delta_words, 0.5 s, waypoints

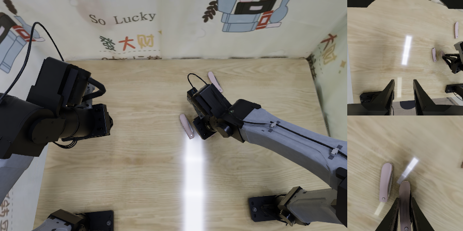R 98 667 182, -16 96 23, 83 1 56, 24. L -177 494 133, 13 96 24, 98 -17 13, 40. Camera 705, 0 95 30, 100 0 0

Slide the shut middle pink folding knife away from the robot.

R left 59 up 13 away 168 tipaway 8 ccw 29 tipleft 11 close 16 L right 134 down 86 tipnear 12 ccw 12 tipleft 1 close 1
